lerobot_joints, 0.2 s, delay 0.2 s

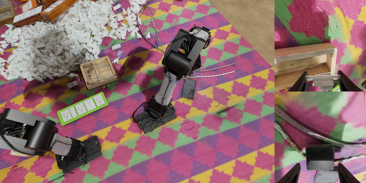R joints -60 102 67 -57 3 -29, 144 -467 50, -5 0 -100, -52 -85 2, 66. L joints 53 85 55 -53 16 -5, 197 386 80, 29 -8 -96, 80 -53 28, 55. Camera -197 4 864, 38 -19 -91, -45 -90 1
{"right_j1.pos": -60.3, "right_j2.pos": 101.8, "right_j3.pos": 67.1, "right_j4.pos": -57.0, "right_j5.pos": 2.7, "right_j6.pos": -29.1, "right_grip.pos": 70, "left_j1.pos": 53.4, "left_j2.pos": 85.2, "left_j3.pos": 54.6, "left_j4.pos": -52.9, "left_j5.pos": 16.2, "left_j6.pos": -5.4, "left_grip.pos": 58}

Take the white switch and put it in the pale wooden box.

{"right_j1.pos": -60.7, "right_j2.pos": 102.4, "right_j3.pos": 64.4, "right_j4.pos": -50.8, "right_j5.pos": 1.3, "right_j6.pos": -30.6, "right_grip.pos": 71, "left_j1.pos": 52.9, "left_j2.pos": 87.5, "left_j3.pos": 51.7, "left_j4.pos": -47.1, "left_j5.pos": 15.6, "left_j6.pos": -5.5, "left_grip.pos": 45}
